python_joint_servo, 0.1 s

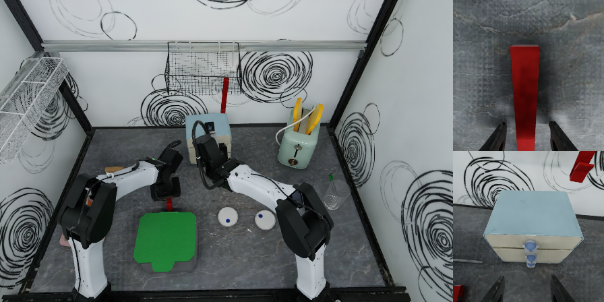R joints 41 109 84 -8 28 18, 461 -9 191, 87 13 -48, 14 -99 -1, 44. L joints -24 115 77 -43 -8 -36, 374 155 17, 21 4 -98, 19 -98 0, 44. Camera -132 -48 895, 63 -2 -77, -2 -100 1
right.servo_j([0.712, 1.910, 1.466, -0.133, 0.487, 0.316])
right.gripper.move(0.044)
left.servo_j([-0.424, 2.013, 1.352, -0.748, -0.137, -0.628])
left.gripper.move(0.044)

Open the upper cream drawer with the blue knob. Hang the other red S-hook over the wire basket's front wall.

right.servo_j([0.695, 1.985, 1.495, -0.115, 0.484, 0.323])
right.gripper.move(0.045)
left.servo_j([-0.423, 2.011, 1.348, -0.745, -0.130, -0.623])
left.gripper.move(0.045)
